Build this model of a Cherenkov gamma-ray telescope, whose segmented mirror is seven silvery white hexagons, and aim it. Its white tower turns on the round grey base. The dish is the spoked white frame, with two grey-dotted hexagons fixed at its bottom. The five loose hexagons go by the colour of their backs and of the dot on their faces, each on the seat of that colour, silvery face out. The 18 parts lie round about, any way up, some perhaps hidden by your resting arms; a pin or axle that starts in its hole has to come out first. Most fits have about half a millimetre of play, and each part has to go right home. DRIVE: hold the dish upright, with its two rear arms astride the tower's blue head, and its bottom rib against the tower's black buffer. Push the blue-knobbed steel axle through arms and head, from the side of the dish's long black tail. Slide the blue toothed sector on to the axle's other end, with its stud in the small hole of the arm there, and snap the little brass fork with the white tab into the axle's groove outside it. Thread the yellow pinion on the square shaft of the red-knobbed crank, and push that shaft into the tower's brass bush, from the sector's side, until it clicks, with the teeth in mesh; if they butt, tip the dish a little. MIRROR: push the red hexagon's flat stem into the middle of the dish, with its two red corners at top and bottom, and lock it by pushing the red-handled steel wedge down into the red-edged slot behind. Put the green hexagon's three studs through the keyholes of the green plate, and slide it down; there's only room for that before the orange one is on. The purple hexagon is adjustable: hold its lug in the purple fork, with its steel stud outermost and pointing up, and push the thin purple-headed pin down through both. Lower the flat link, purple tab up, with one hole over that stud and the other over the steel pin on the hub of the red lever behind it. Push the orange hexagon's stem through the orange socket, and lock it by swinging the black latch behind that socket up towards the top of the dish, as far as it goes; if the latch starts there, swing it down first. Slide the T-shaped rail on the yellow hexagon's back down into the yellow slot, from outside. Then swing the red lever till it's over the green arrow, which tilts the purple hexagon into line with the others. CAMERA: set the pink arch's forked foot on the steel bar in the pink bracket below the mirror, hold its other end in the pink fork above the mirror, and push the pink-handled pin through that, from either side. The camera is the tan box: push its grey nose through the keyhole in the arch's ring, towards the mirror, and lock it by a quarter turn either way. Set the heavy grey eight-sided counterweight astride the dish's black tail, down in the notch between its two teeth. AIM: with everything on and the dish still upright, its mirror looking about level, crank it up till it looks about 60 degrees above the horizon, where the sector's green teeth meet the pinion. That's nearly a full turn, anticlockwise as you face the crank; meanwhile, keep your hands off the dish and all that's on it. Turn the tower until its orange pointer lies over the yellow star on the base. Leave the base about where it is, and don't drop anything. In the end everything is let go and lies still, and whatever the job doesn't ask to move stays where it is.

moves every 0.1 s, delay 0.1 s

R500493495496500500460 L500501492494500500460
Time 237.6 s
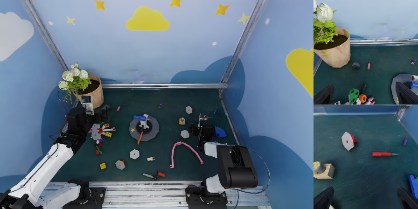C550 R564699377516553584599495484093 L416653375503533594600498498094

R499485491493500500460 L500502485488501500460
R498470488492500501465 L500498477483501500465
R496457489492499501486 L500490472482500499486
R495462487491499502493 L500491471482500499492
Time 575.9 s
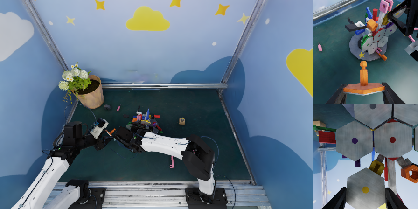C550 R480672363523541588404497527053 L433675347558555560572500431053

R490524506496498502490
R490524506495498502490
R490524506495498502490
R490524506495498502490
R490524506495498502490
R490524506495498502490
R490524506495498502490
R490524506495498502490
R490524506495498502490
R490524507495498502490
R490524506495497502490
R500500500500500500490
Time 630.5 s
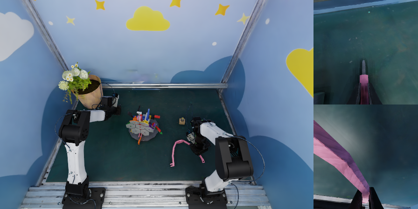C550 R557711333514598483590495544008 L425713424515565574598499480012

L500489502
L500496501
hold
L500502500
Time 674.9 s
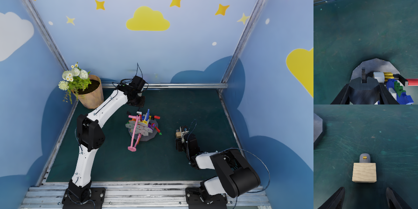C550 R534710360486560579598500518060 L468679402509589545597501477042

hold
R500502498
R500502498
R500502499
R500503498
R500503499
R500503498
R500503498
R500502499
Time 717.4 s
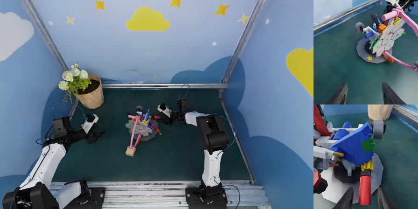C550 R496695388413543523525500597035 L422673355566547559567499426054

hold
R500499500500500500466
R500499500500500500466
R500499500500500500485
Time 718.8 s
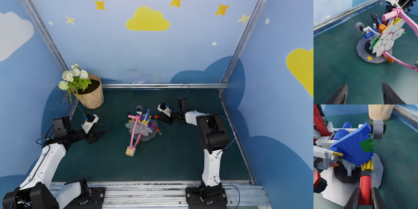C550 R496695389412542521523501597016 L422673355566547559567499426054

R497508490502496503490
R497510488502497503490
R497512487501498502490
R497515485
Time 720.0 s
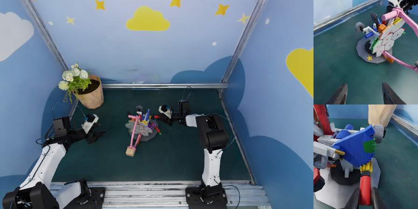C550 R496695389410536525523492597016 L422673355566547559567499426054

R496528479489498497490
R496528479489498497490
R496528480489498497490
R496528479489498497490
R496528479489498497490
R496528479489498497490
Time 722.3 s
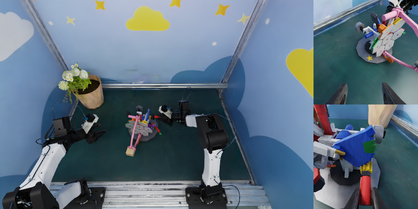C550 R496695389409535524523492597016 L422673355566547559567499426054

R502506504492492506490
R502506502495495505490
R503505500497497503490
R503506497
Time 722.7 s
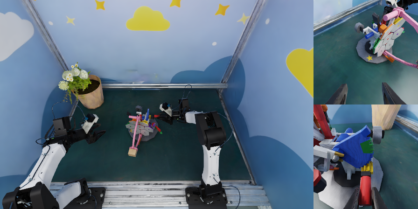C550 R496695390407532516517500599016 L422673355566547559567499426054

R502506496
R502506494499499501490
R502507492499500500490
R501508490
R501508489499501499490
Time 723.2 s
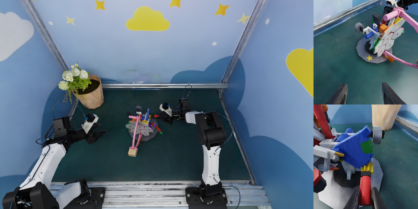C550 R496695390406531516517499599016 L422673355566547559567499426054

R501509487497502499490
R500509486496502498490
R500511485495502498490
R500512485495502498490
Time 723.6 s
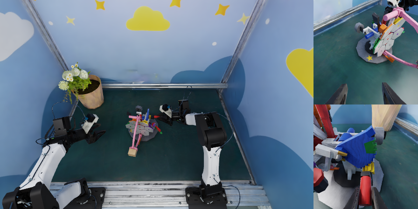C550 R496695389407531518518497598016 L422673355566547559567499426054

R500511487495501498490
R501510490495501498490
R501508493496501498490
R501508494496501498490
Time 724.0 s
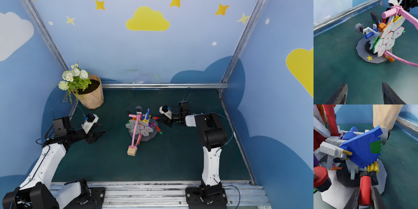C550 R495696387407531518518498598016 L422673355566547559567499426054

R502508494496501498490
R502508493496501498490
R501508494497501498490
R502506496497502498490
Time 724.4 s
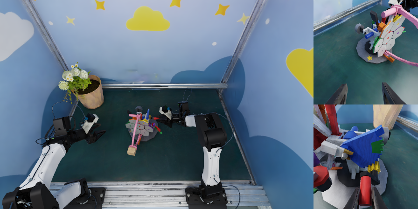C550 R495698385407531517518500598016 L422673355566547559567499426054

R502502500
R503499502
R503497504
R503497503
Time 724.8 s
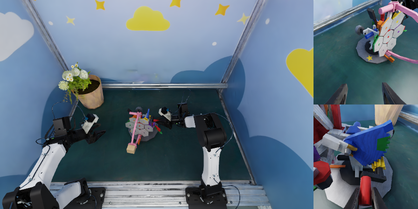C550 R495699384407533516518502598016 L422673355566547559567499426054

R502497503
R501497502
R501497502
R501498502
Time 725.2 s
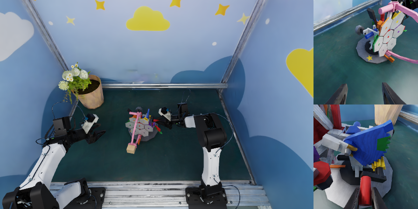C550 R495699384407533517519502598016 L422673355566547559567499426054

R501498501
R501498502
R499504500501498500490
R497511498502497500490
R497513498502497500490
R497516499501497500490
R497518499
R497521499
R497522500
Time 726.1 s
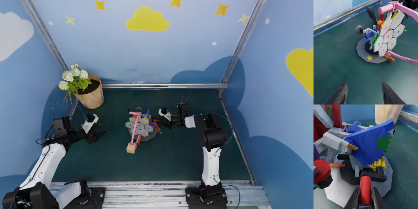C550 R495700384407533516518502598016 L422673355566547559567499426054

R497522501
R497520503
R497519504502498500490
R498518505502498500490
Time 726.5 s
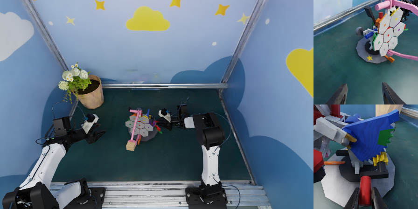C550 R495704384407534516518503598016 L422673355566547559567499426054

R498518506502498500490
R498517508
R498516508502498500490
R498514510502498500490
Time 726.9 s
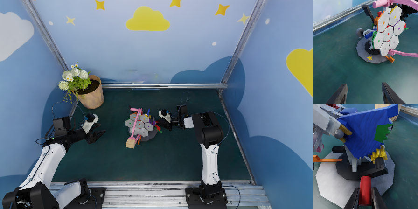C550 R495706386407534516518503598016 L422673355566547559567499426054

R498513510502498500490
R498512509
R497510507
R497509505
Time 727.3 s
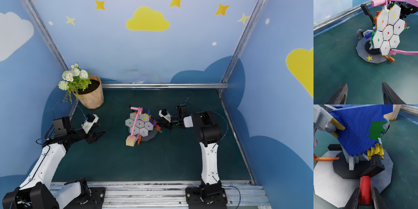C550 R495707387407534515517504598016 L422673355566547559567499426054

R497509505
R497509505
R497509505
R497508504
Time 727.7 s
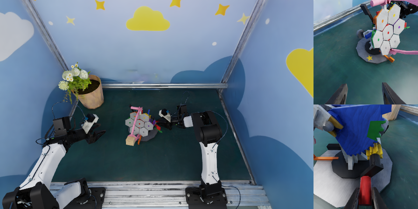C550 R495708388407534515517503598016 L422673355566547559567499426054

R499506502
R498504499
R498503498
R498503498
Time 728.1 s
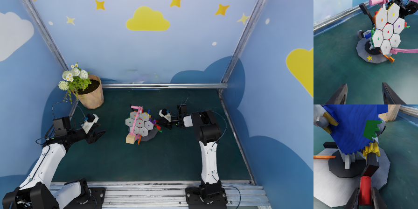C550 R496709389407533515517501599016 L422673355566547559567499426054

R498503498
R499503498
R499503498
R499503498
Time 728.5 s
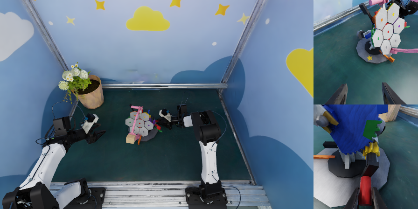C550 R495709389407533515517501599016 L422673355566547559567499426054

R499502498
R499502498
R499502498
R499502498
R499502498
R499502498
R499502499
R499501499
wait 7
R500502502
R501503506
R501503508
R501502510
R501501510
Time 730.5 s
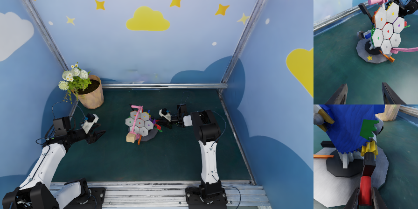C550 R496709390407533514516501599016 L422673355566547559567499426054

R502501511
R502500512
R503498513
R503496514
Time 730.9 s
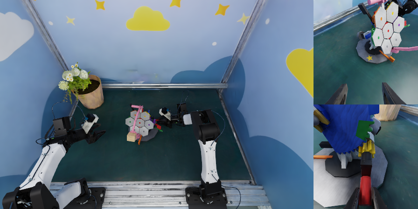C550 R496709391406533512514503599016 L422673355566547559567499426054

R504495515
R504493516502501500490
R504491517
R504488518504501500490
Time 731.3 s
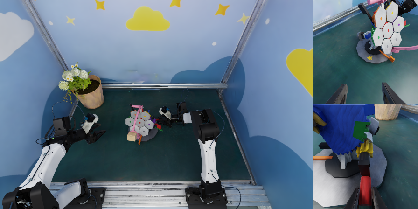C550 R496709392406533510513506599016 L422673355566547559567499426054

R504486519506501501490
R505486518507501501490
R505486517507502501490
R505486516508502501490
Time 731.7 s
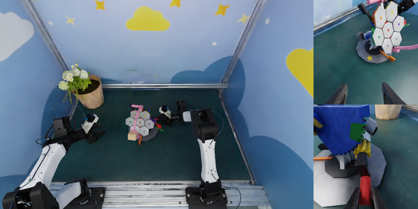C550 R495709393406533508512508599016 L422673355566547559567499426054

R505486516508502501490
R505486516508502501490
R505486516508502501490
R504487515507502501490
